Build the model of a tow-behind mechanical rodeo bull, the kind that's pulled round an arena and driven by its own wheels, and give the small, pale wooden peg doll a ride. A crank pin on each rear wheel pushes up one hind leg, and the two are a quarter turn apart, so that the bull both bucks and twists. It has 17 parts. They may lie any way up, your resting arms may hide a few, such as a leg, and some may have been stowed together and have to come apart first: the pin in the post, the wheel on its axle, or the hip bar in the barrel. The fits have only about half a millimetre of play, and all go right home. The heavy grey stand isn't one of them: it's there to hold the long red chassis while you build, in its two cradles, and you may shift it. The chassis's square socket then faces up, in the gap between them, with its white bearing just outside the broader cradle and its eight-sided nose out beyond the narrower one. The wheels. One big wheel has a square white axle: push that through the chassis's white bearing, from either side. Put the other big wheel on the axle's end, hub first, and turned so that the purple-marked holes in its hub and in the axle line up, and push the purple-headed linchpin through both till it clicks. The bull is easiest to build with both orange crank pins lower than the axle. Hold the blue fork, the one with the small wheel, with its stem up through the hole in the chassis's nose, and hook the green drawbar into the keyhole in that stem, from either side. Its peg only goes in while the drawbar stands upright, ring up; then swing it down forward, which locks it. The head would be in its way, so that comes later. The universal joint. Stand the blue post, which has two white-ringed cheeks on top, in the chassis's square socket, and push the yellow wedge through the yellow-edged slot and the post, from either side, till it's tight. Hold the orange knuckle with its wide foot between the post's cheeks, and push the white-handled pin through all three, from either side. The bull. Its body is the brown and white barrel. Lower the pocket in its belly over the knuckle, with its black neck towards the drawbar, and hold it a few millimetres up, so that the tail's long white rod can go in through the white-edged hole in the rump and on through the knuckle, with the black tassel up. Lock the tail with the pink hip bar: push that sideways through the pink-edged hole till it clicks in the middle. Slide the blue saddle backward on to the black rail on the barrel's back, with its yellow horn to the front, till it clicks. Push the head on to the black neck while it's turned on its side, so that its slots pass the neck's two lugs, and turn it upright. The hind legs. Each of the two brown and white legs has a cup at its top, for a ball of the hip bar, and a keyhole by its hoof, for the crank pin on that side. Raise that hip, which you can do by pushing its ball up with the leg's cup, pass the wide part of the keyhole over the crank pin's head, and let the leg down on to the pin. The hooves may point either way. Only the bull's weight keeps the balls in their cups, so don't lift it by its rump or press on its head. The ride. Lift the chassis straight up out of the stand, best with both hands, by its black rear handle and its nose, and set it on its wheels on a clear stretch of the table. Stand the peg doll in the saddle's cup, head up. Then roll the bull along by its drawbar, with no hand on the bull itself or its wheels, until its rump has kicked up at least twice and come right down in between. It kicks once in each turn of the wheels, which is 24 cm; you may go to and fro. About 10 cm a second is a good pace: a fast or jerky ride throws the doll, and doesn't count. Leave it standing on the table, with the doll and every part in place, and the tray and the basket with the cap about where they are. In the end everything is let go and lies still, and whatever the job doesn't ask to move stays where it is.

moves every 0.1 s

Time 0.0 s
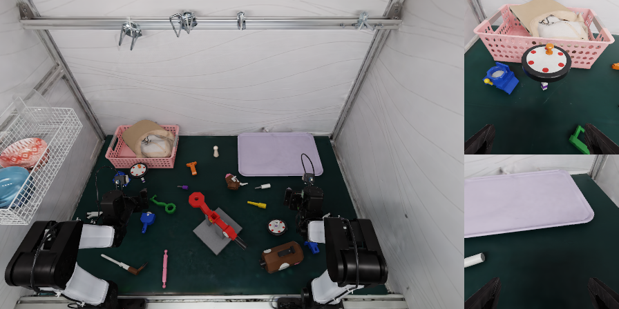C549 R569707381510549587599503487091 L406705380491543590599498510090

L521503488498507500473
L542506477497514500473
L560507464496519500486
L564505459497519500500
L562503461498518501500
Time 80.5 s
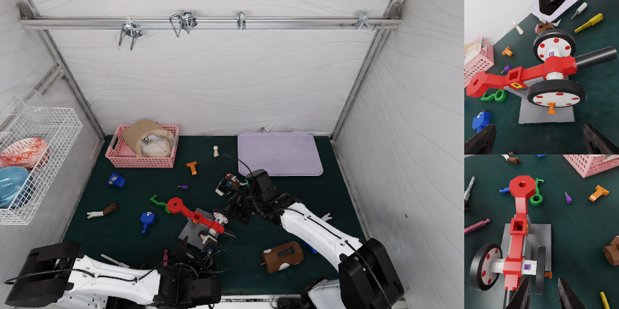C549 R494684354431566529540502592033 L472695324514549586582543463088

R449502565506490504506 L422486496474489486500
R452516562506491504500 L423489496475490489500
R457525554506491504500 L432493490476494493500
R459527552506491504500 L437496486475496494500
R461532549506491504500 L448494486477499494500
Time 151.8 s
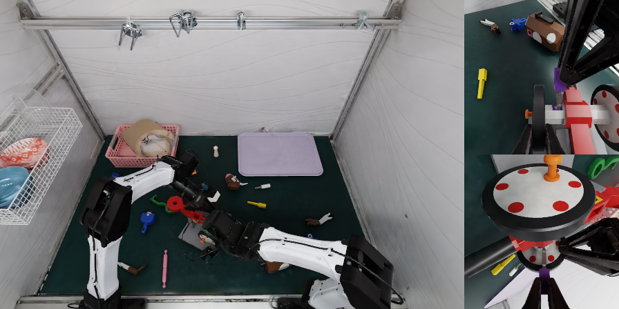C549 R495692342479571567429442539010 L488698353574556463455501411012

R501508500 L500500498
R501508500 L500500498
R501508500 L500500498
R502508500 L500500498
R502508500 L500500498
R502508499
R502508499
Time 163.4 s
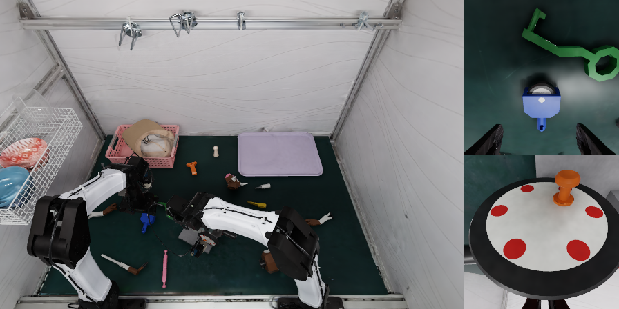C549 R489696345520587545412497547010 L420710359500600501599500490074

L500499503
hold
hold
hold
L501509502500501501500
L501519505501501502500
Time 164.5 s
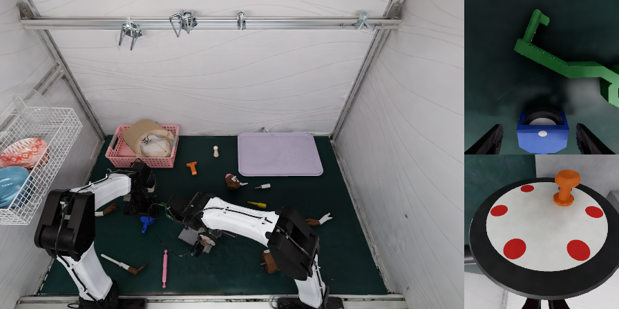C549 R489696345520587545412497547010 L420720361499600502599501490074

L500510491497501501500
L501508490497501501500
L501507490497501501500
L500506491497500501500
L500506491
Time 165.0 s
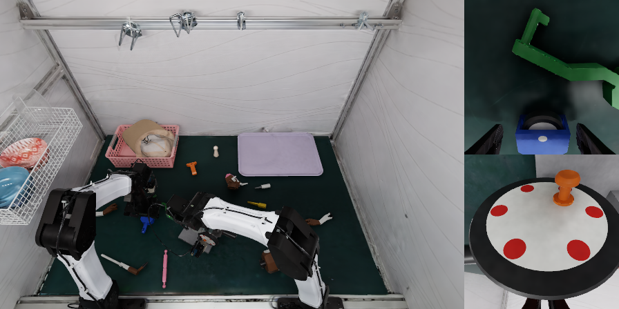C549 R489696345520587545412497547010 L420721361499600502599501490074

L500506491
L500505492
L500503495
L501501498
hold
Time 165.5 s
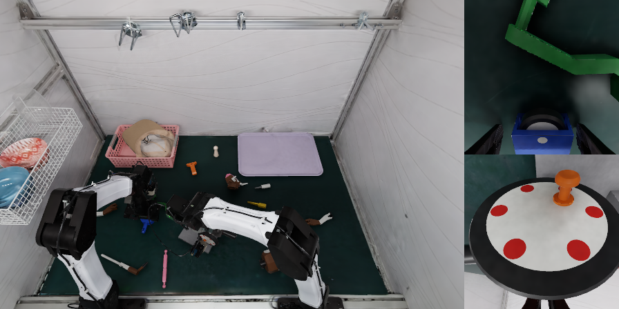C549 R489696345520587545412497547010 L420723359498600500599501489074

hold
L500500500500500500460
L500500500500500500460
L500500500500500500460
L500500500500500500460
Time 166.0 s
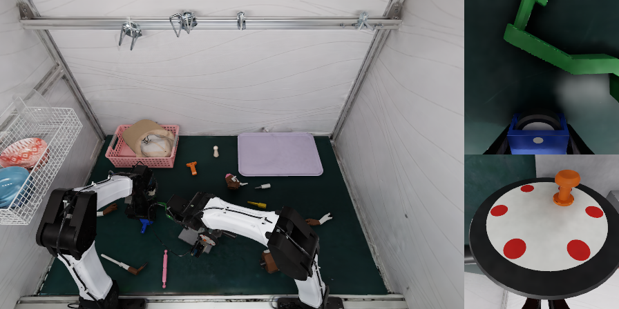C549 R489696345520587545412497547010 L420723359498600500599502489048

L500500500500500500460
L500500500500500499460
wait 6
R500500500500500500516
R500500500500500500516
R499500500500500500513
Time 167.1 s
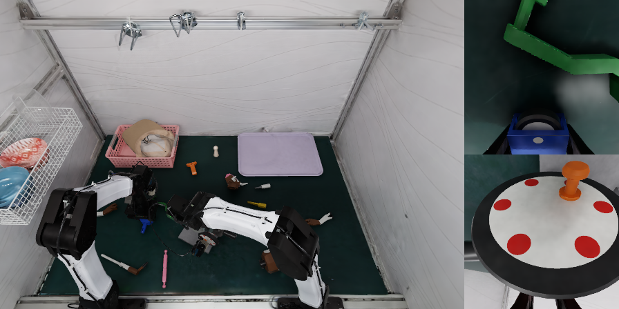C549 R490696346522586545412498547024 L420723359498600500599502489048

R496501499
R494501498
R494501498
R495501498 L497479489495494501490
R496502497498499501500 L495459478491488502490
R499488487497500499500 L495465491497469501490
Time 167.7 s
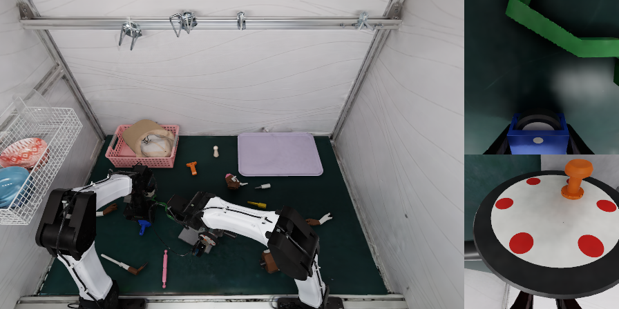C549 R491695346522586545412498547025 L419720355498600494600502494048

R502474478497502497500 L497476513509451500490
R498475481498501499500 L496489514509449500490
R494485486499500501500 L496495509506453500490
R506493493495511506500 L495495503504457500490
R515492497491521512500 L496494501503458500490
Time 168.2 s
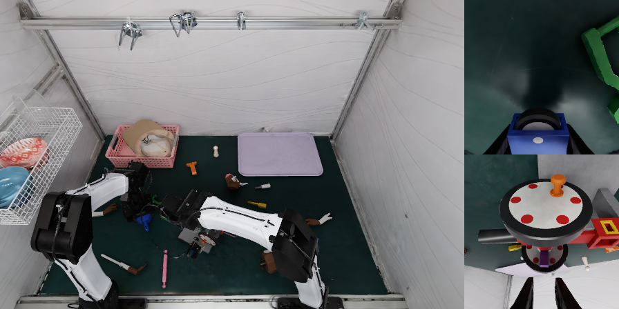C549 R489689342521588543413497550025 L418718357499600497589502545048

R519490504489530520500 L496493502504458500490
R521489512488536526500 L495492504505458500490
R523487510489536525500 L495491503505458500490
R523488506490534522500 L495490502505458500490
R520489502490531520500 L495490502504459500490
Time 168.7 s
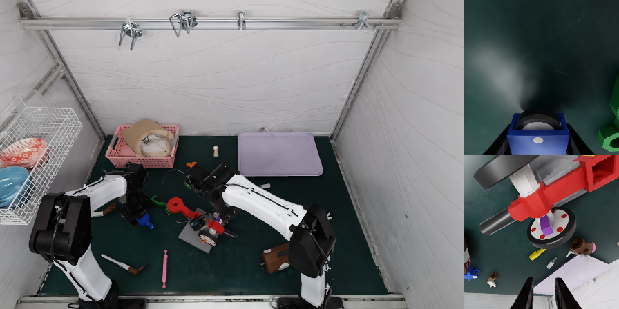C549 R498684349512595528441484579025 L418718356499600498563502578048

R520490501489531519500 L495491502504459500490
R520490500489531520500 L495493503504471500490
R520489500489531520500 L496495503504482500490
R519487499489531520500 L497501506505490500490
R518487498489531520500 L498506509506492500490
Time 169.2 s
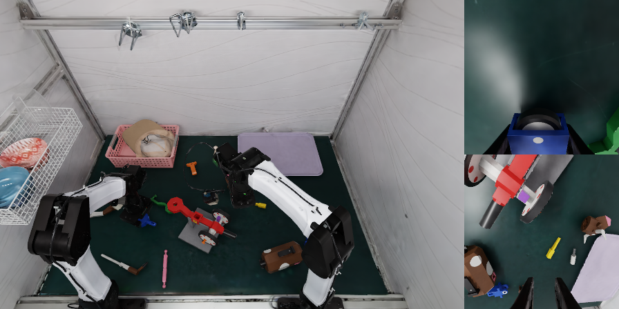C549 R509677353495598517485482597025 L417720356499600500536501593048

R517487497488531521500 L498508507504497500490
R516485497489531521500 L498507505503500500490
R516484496489531522500 L497504502500500500490
R515483496489531522500 L497503498
R514484496489529521500 L497501498
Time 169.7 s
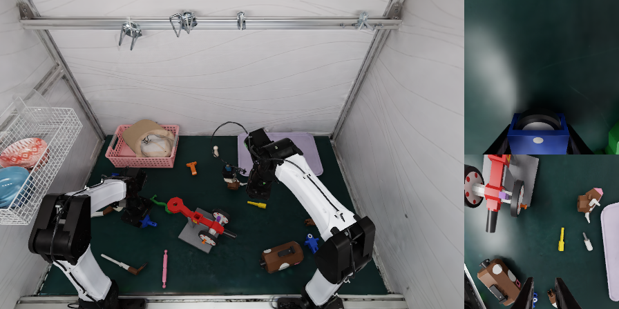C549 R519669355477596514528492596025 L417722357500600502535498594048

R512484497490526520500 L498499498
R507493498494514512500 L498499498
R503500500499503503500 L498499498
R498504498500499501500 L498499498
R496504498499499501500 L498499498
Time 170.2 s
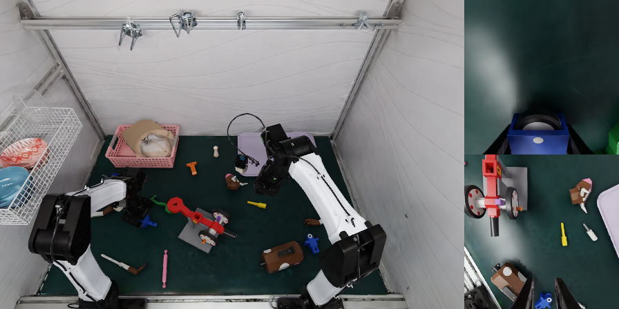C549 R523666356471594515543499590025 L417722357500600502535498594048

R497504498 L498499498
R496503498 L498499498
R497503498 L498499498
R497504498 L498499498
R497504498 L498499498
R497503498 L498499498
R497503498 L498499498
R496502499 L498499499
R496501500
R497499500
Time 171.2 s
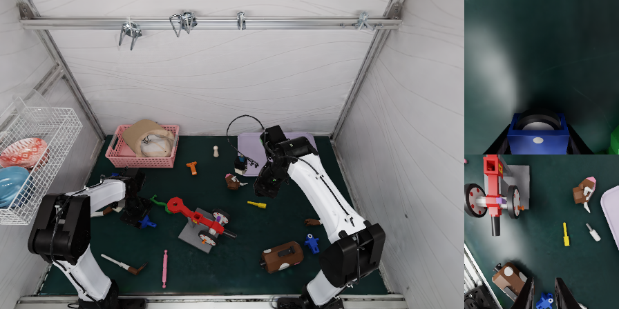C549 R523667355471595514542500591025 L416722356500600501534499594048

R498499501
L500499502
L501499503
L501499503
L501499503
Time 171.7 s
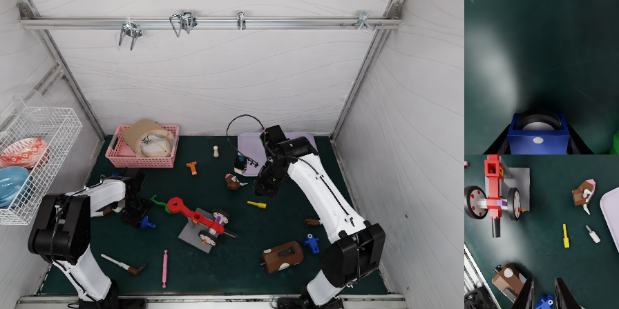C549 R522667356470594514542500591025 L416722356499600500535500594048

L501499503500500500515
L501499503500500500515
L501499503501500500514
L501499503
L501499503
L501499503
L500484494497500500500
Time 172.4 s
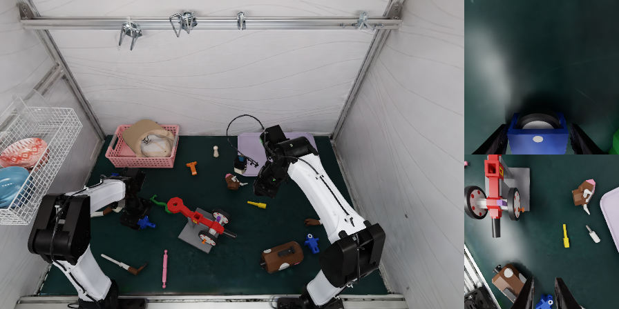C549 R522667356470594514542500591025 L416722356499600500535500594062

L499469485493500501500
L499470491496500500500
L500477499500499500500
L506482505495506494500
L513480511489513488500
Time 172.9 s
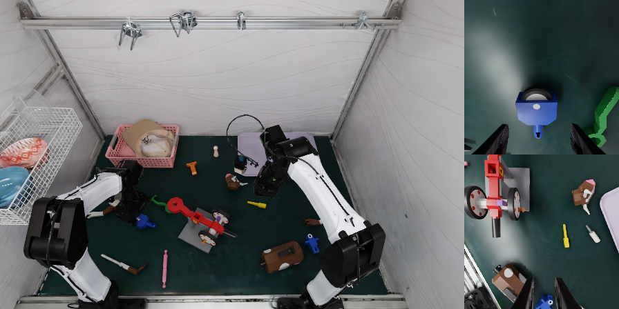C549 R522667356470594514542500591025 L416713357499600499535501594062

L520481532486520479473
L523488543483524472473
L517498538486518478486
L512503526491510485500
L508506508495504492500
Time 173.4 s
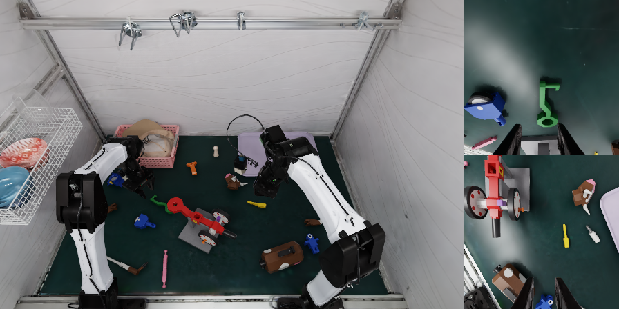C549 R522667356470594514542500591025 L421708379518598489554499584035

L505509506499499497500
L503511500498499498500
L503511497497499498500
L503511496496499498500
L503511496496499498500
L503511496496499498500
L503510496496499498500
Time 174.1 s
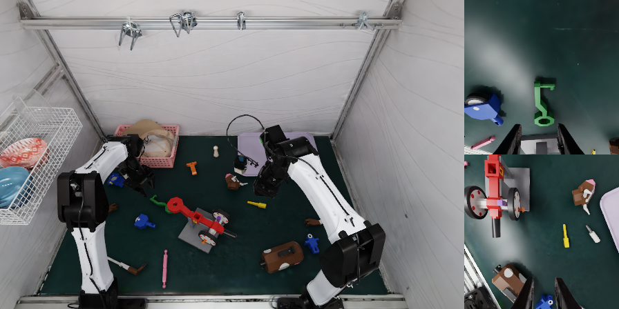C549 R522667356470594514542500591025 L421707380519598490554498584035

L503510496496499498500
L503509496497499498500
L503505497498499498500
L502502497
hold
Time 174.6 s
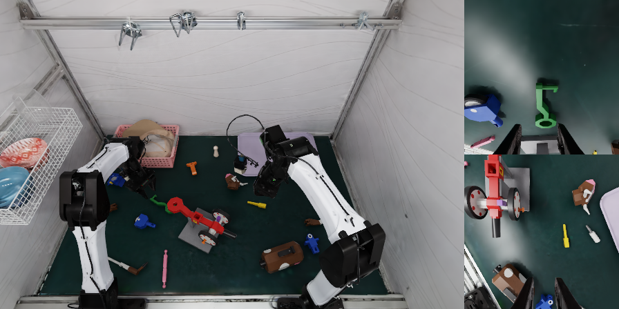C549 R522667356470594514542500591025 L421710379520597487554500584035

hold
hold
hold
hold
L506509502501501499500
L512517503502501497500
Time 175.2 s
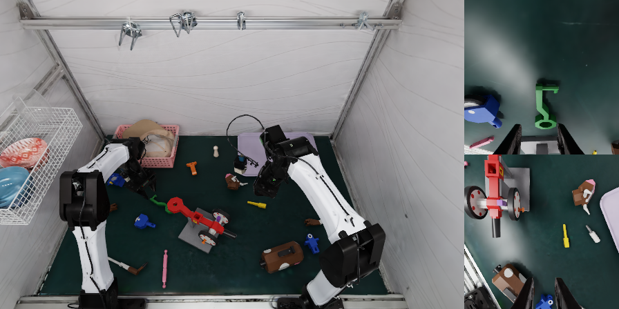C549 R522667356470594514542500591025 L422711379521597487554500584035

L513526502503501498500
L511531503503501499500
L509526502502501500500
L507519502501501500500
L504511500500501500500
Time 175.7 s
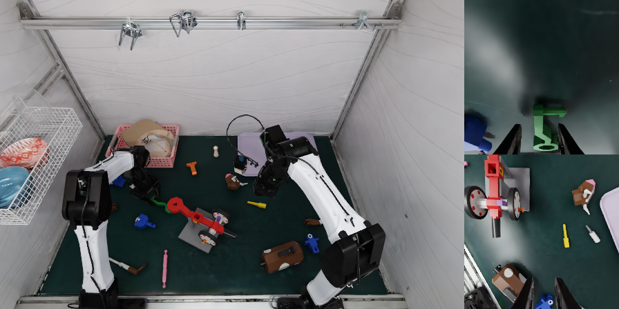C549 R522667356470594514542500591025 L424721377522597487554499584035

L503506497499502500500
L503504497
L503503497
L503503498
L503503498
L503503498
L503503498
L503502498
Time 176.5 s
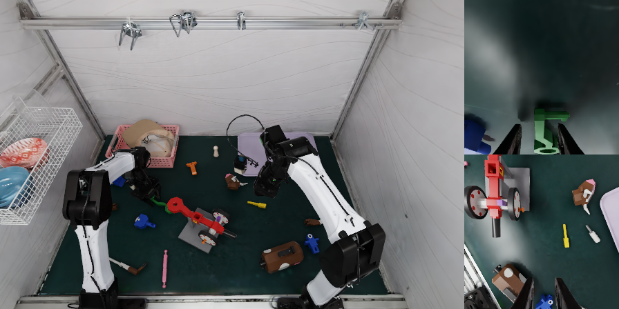C549 R522667356470594514542500591025 L425722377522597486554500584035

L502502499
hold
hold
hold
L500499500500500501465
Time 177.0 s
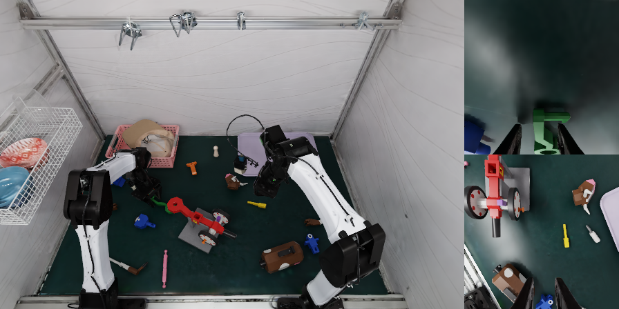C549 R522667356470594514542500591025 L425722377522597486555500584035

L500499500500500501465
L500499500500500500487
L499499500500500501493
L499500500500499501493
L499499500500499500493
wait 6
R481497513503513511500 L502477492494497498493
R463493527506526521500 L505455483489494495493
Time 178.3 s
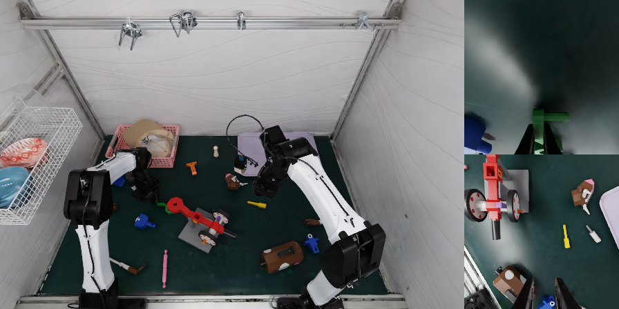C549 R520667356468593516547501588025 L425720376522596483554502584008

R449491535508537530500 L523446494484482482493
R444488541509542534500 L541447507481470471493
R448487540509542533500 L542460514481468469493
R453486541510540531500 L537474512480471470493
R456485540511539530500 L533478510481474472493
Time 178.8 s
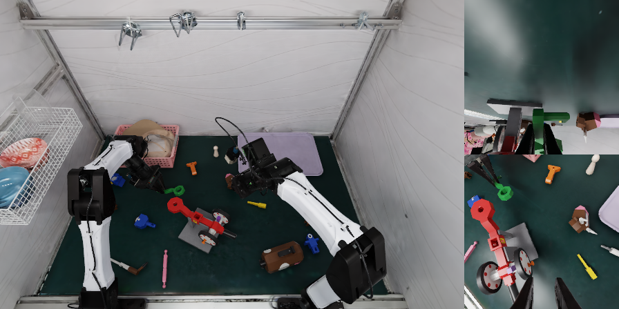C549 R503670364454580538578516560025 L436707381553583480529505596008

R458484540511539530500 L532473513483475473493
R460483539511539530500 L531468517485475472493
R461482539512540530500 L531467520486475472493
R462486538511540529500 L532468521486475471493
R463493538509539528500 L533469524487476471493
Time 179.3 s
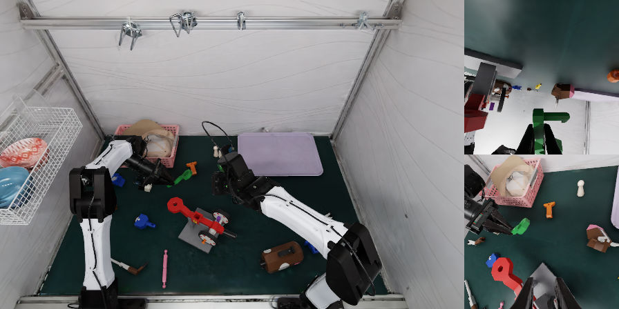C549 R487670370454562564589538527025 L447699386578561486503518598008

R466500537508539527500 L530471521488478472493
R468501535508539526500 L527469520490480474493
R469500533509539526500 L515475510497489486493
R468496532509539527500 L507479501504498496493
R470491530509531521500 L504478500507501498493
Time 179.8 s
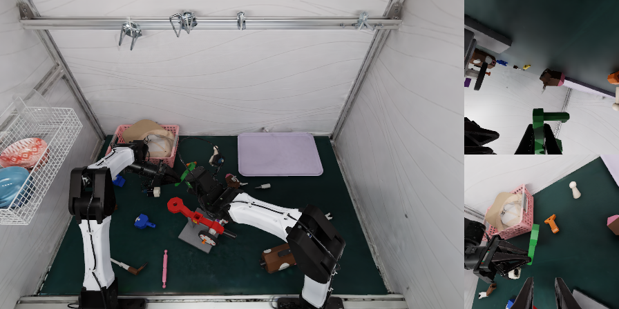C549 R472678377471552580582556494025 L452699389588546494490531594008

R475492527507523515500 L503480500506501498493
R483493523506511508500 L503482499505501498493
R487496519504503503500 L503482500505501498493
R493498514504501501500 L503482500505501498493
R494496512504502501500 L503482500505501498493
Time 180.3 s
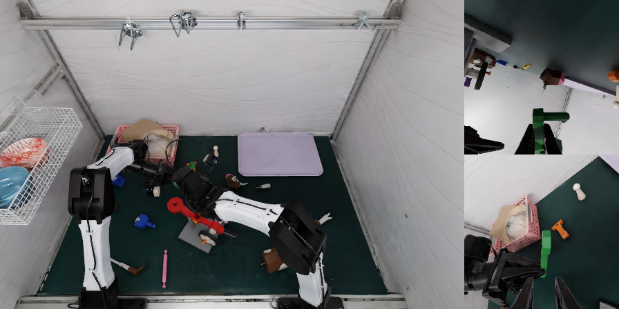C549 R467677381475548584577562487025 L452698389588546495490531595008

R495496511504501501500 L503482500505501498493
R495496511504501501500 L503484500504501498493
R495496511504501501500 L503488500503500498493
R495497511504501501500 L502493500
R495497511504501501500 L501497500
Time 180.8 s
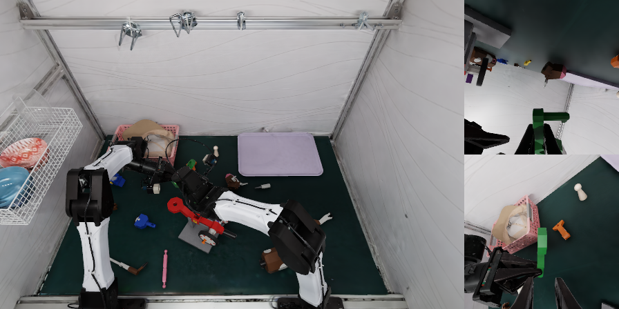C549 R466677381475547584577563488025 L452694389589546496491526596008

R496497509503502501500
R499496507
R501496505
R502497504
R502500502
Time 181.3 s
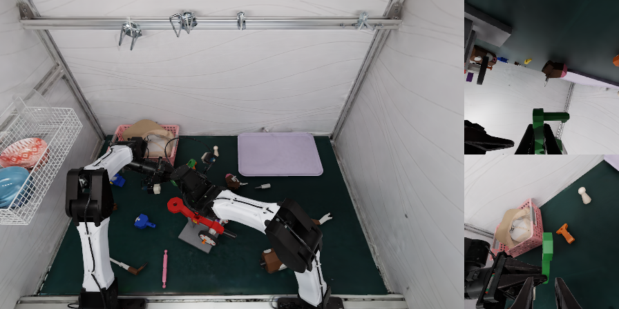C549 R465676383475545586576564488025 L453694388589545496491526596008

hold
R500502499
hold
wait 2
R496506511500497502500
R491510523501494505500
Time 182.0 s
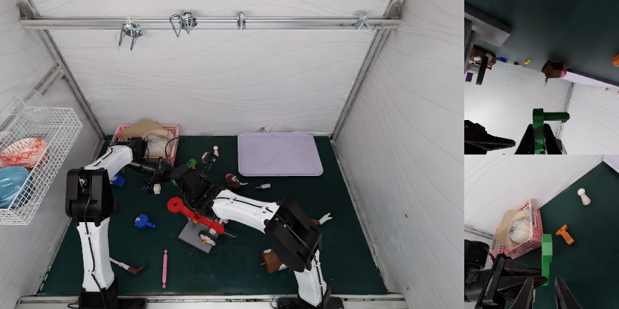C549 R465677385476544586576564488025 L453694389589545496491527596008

R491517531501495504500
R492520531500496501500
R491513521500497501500
R492506512
R495501506500498501500
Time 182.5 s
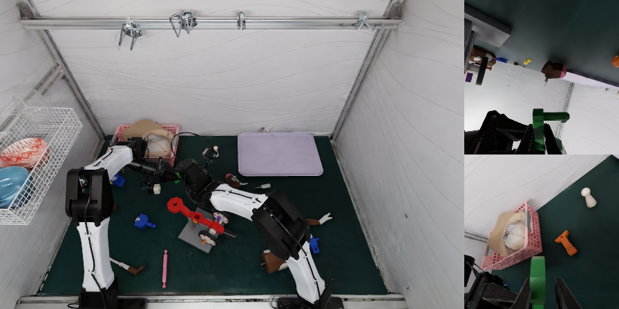C549 R464684395475544586575565489025 L453694389589545496491527596008

R497500504
R497500502
R498501501
R498501500
R498501500
R498501500499499500475
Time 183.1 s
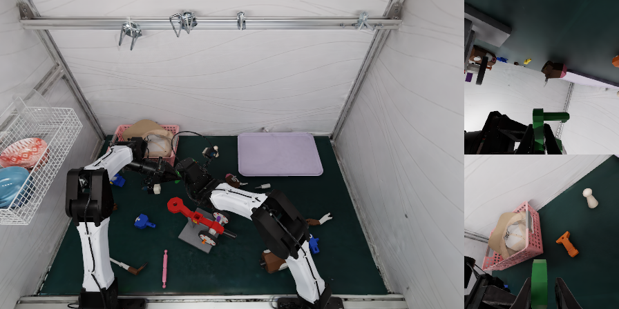C549 R464684396474544586575565490019 L453694388589545496491527596008

R498501500499499500475
R501503500499500499488
R501503499499500500488
R501503499499500500488
R501503499
R501503499
R501503499
R501503499
R501503499
R501503499
R501503499
R501503499
R501503500
R501503499
R501503499
R501503499
R501503499
R501503499 L500499500500500500514
R501502500 L500499500500500500509
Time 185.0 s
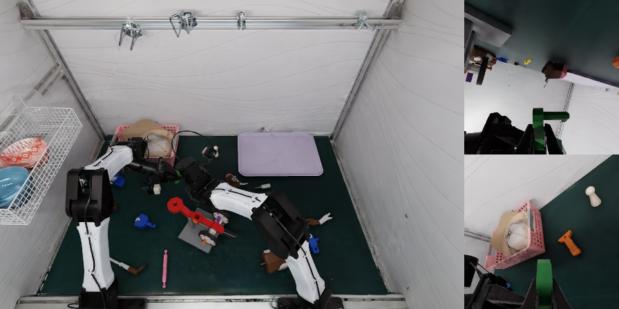C549 R463684396473544586574566490012 L453694388589545496491527596009

R501502500 L500499500500500499506
R499497500
R498494500
R497494500
R497494500
R514490491500495490490 L500501502500500501500
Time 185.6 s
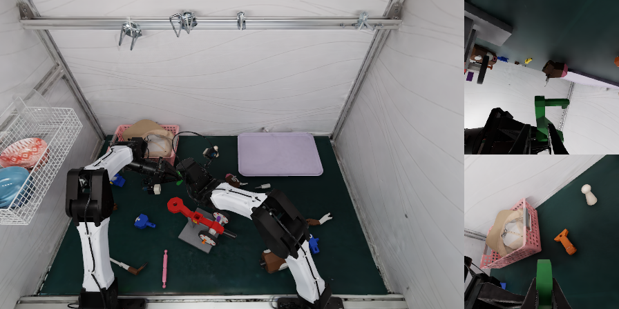C549 R464686396474546585576564489012 L453694388590544496491527596016

R531486483499489479490 L499502503500499502500
R550477472497485470490 L484494495498501502500
R563460470498483469490 L470486488496503502500
R564449471499483473490 L471488494497501502500
R561454470499484475490 L477500502498499502500
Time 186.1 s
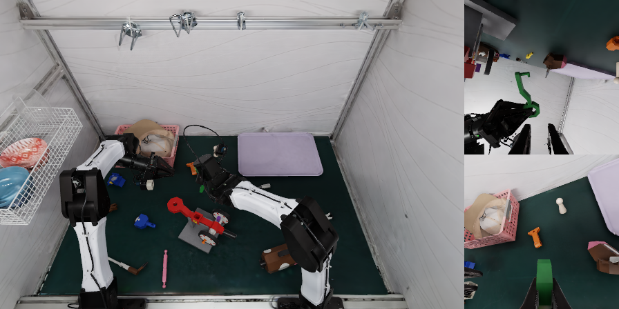C549 R483678387478557579593537499012 L446686389590544497491524597016

R557465469496483475490 L490511497497500502500
R556475467494483475490 L497512494498501502500
R557478466492482476490 L497509488497501502500
R558477465492481477490 L496506483495501502500
R556474464492480479490 L494496475497501503540
